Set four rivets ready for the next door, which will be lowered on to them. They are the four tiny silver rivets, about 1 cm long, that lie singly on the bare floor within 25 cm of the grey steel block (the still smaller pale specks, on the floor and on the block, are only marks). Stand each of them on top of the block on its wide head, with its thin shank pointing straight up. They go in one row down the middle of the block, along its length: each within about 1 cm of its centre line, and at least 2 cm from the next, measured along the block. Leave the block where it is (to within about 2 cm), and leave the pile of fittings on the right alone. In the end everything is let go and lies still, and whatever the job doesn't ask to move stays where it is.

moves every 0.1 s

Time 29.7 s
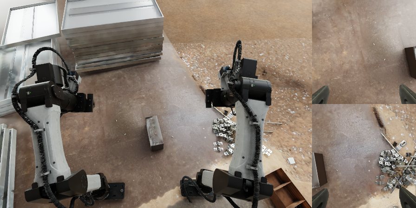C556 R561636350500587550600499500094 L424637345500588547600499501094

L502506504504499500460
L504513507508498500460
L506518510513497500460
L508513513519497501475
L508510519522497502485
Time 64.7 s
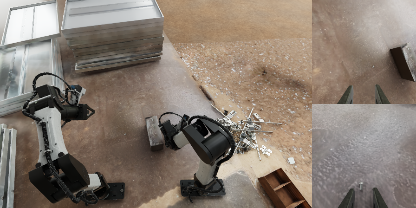C556 R538716358544561567584498446024 L423662352538579549593468481029

R499506506
R499506504
R499506502
R499506501
R499506500
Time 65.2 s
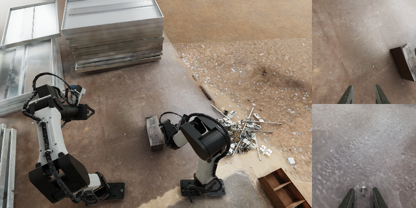C556 R538718360544560567584499446024 L423662352538579549593468481029

R499505499
R499505498
R500505498498498500500
R500505498498498500500
R500505498497498500500
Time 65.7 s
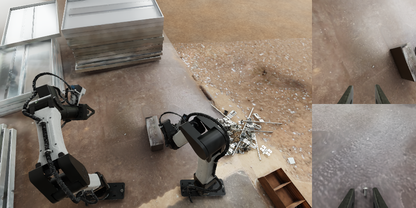C556 R537718360543559568585500447024 L423662352538579549593468481029

R500505497497498500500
R500505496497498500500
R500505496497499500500
R500505496
R500504496
R500504496
R500504496
R501504496
R501504497
R501504497
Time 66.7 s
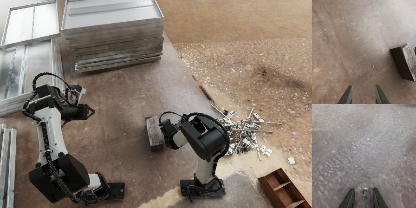C556 R537718360543559568585499447024 L423662352538579549593468481029

R501504497498499500476
R501504497498499500476
R503503496498500499492
R503503495
R504503495
R503503495
R503503495
R504503495
R503503495
R503503495
R503503495
R503503495
R503503495
R504503495
R503499495
R503494495
R502489495494501501499
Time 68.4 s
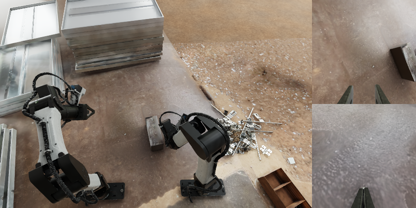C556 R537718361541561568585500448002 L423662352538579549593468481029

R500483495491502503499
R498478497490503505499
R495473500492505506499
R494470501492506507499
R493470499491507508499
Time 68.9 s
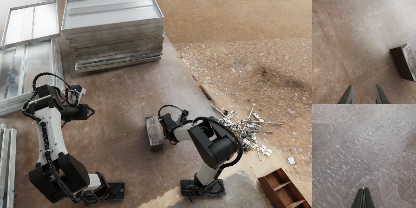C556 R535714359538572558585496448002 L423662352538579549593468481029

R493469498490507509499
R492468496489508510499
R490467495488508510499
R488466494487508511499
R485465493486509512499
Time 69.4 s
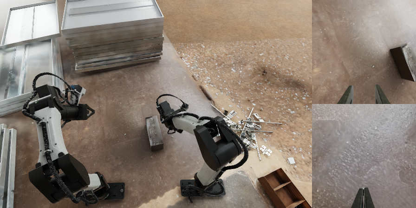C556 R529704359530586541582498443002 L423662352538579549593468481029

R484465491484509513499
R481467489482509514499
R479472486479509514499
R477477483477509514499
R475477481476510514499
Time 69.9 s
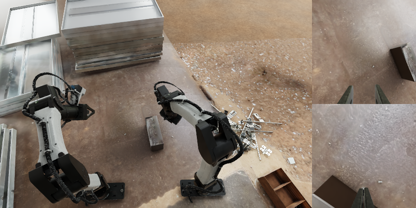C556 R519693359514597519577502437002 L423662352538579549593468481029

R473477481477510515499
R472478481477510516499
R470481481477510516499
R468483481478510517499
R466489481478509517499
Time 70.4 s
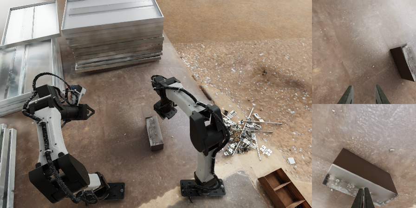C556 R506688356492599493571501430002 L423662352538579549593468481029

R466492482479509518499
R476494486484507513499
R481499488486507512499
R484502491487507511499
R484505493488507511499
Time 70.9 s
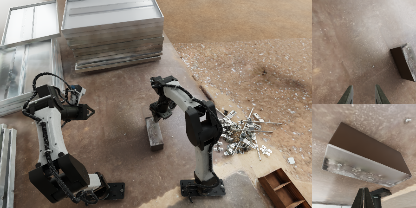C556 R497690353474593476567499426002 L423662352538579549593468481029

R488504495490506508499
R491504496492505507499
R494505498494505506499
R495508498494505506499
R496510499494504506499
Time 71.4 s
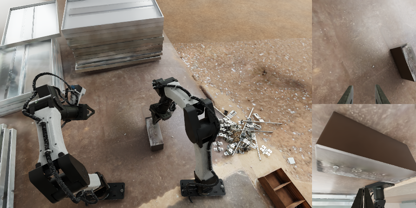C556 R495692351465588468563498423002 L423662352538579549593468481029

R495508500495503505499
R496507500497503504499
R496507499497502504499
R497505499498502503499
R498503501
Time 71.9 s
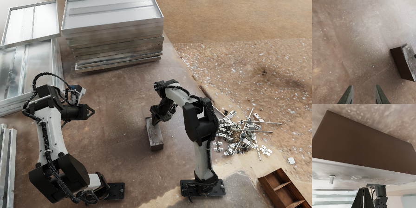C556 R494695351460585466561497421002 L423662352538579549593468481029

R498501501
hold
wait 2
R500503500
R501506500
R501507500
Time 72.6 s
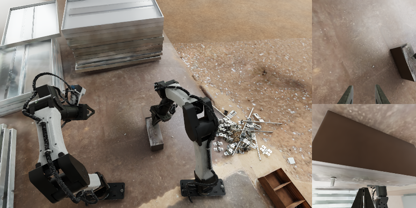C556 R494696351459585466561497421002 L423662352538579549593468481029

R501508500
R500507501
R500507501
R500505500
R500504500
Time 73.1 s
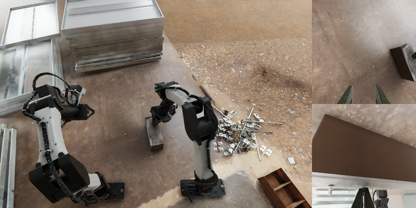C556 R494698351458584465561497421002 L423662352538579549593468481029

R500504500
R500504500
R500504500
R501504500
R500504500
R501503501
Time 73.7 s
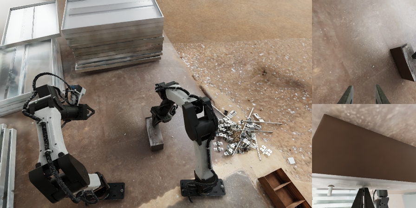C556 R494698351458584465560497420002 L423662352538579549593468481029

R501504501
R502504501
R501502501501499498514 L504506500504501500500
R501500500501499498507 L508512499508502500500
R501499501501500498511 L513517499514503499500
R502497499500500498505 L514511504522505500500
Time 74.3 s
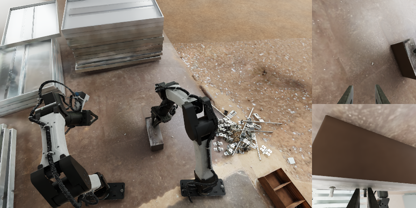C556 R494698351457584466560498420012 L426671348540578548592465480029

R504493499500499498510 L516507509527506501500
R506489499500499498506 L516506513528506501500
R515482500506495495500 L516505515528506501500
R523475499510491492500 L516504515528506500500
R534467500514488490510 L515500516527506500500
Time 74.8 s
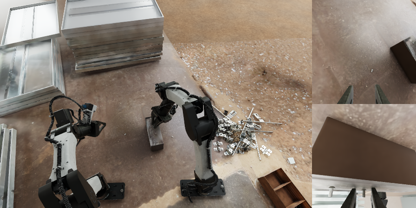C556 R496698352460586467563499423022 L433682347544566561590468470029

R544460500517486489510 L514498515526506500500
R542459500516487491505 L511491515523505501500
R545460498515487491500 L509489514521505501500
R546463496513487491500 L509489513520505501500
R549463495513487490500 L510492511519505501500
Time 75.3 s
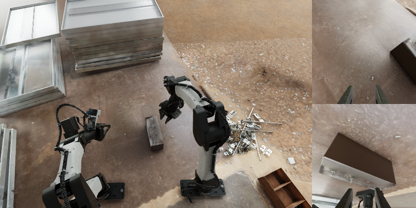C556 R509689354470593479572508431029 L437688348546556568589472463029

R551462494513486490500 L511494509519505501500
R551462493514486490500 L510492509519505501500
R551462493514485489500 L510491510519505501500
R552464492513485489500 L509490510519505501500
R552465492513485489500 L509490510518505501500
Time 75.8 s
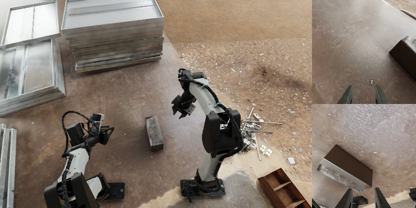C556 R526680356478597491580513442029 L440693348549548573587476457029

R551466492513485489500 L508491509517505501500
R550465492513485489500 L508492509516505501500
R549465492513485489500 L509494507515505501500
R549465493514485489500 L509494507514505501500
R549464494516484488500 L511497507515507502500
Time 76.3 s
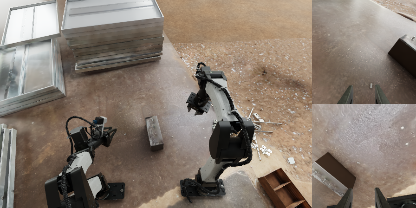C556 R544672357486599504588514454029 L443696348551542575586479453029

R549464494518482487500 L513501506515508503500
R535469495515485489500 L511498506514507503500
R529474496515485489500 L514503505513510507500
R523480498514486489500 L515506507513512510500
R520482499513488490500 L515508505511512510500
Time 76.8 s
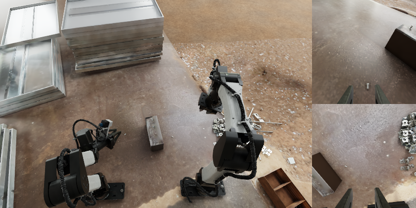C556 R555667355491599514594513469029 L448704347557541571581482444029

R518481502512492491500 L513509504509510512500
R514481504511494492500 L510506505508508513500
R512482503510495493500 L508508505506507513500
R511483502509496493500 L504508506505505512500
R510482501508498494500 L502508507503504511500
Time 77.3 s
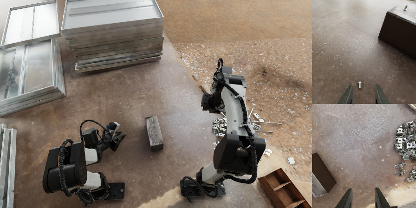C556 R558666356492598518596512476029 L453710346560547565576490436029

R509483501508498494500 L501506508503503511500
R508483501508499494500 L500505508502503510500
R508483501508499494500 L500504509502503510500
R507483500507499494500 L499505508501503509500
R506485500506499495500 L499506508502503508500
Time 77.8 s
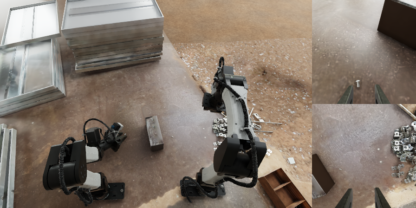C556 R559664356495597522597510477029 L454713346558554561575495434029

R505491501504500497500 L499504508502502506500
R503495502 L499500508503501504500
R502497503 L499496509505501504500
R500497503 L499494510505501503500
R500497502 L499494510505501503500
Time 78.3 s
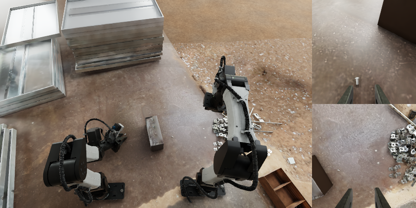C556 R560663356497597524597509477029 L454715345557556560574495434029

R500498502 L499494510505501503500
R500498502 L499495509505501503500
R500498502 L499496506504501502500
R500498501 L499497504503501501500
L499497504
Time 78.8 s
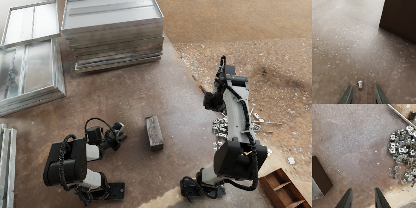C556 R560662356497597525597509477029 L454714347557556561574498432029

L499497503
L500498502
hold
hold
hold
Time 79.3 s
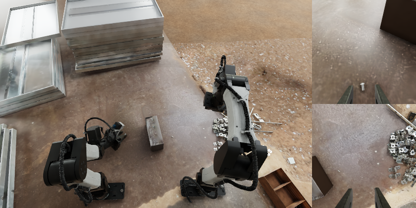C556 R560662356497597525597509477029 L453714348557555561574500432029

hold
L500504500499500499494
L500507500499500499494
L500506500
L501503502
L501502503
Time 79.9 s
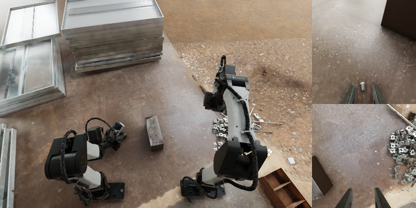C556 R560662356497597525597509477029 L453716348557556561574499432024

L501504502
L501504501
L501503500
L501504499
L501504498
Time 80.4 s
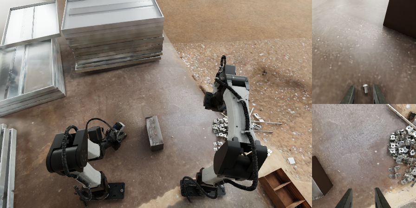C556 R560662356497597525597509477029 L453717350557554562573501432024

L501504496
L501504495
L501504495
L501504495
L501504495
L501504495
L501504495
L501504495
L501504495
L501504495
L501504495
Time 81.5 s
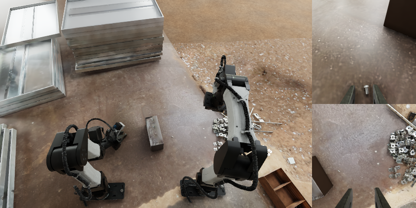C556 R560662356497597525597509477029 L453717350557554562573501432024

L501504495
L501504495
L501504496
L501504496
L501503496
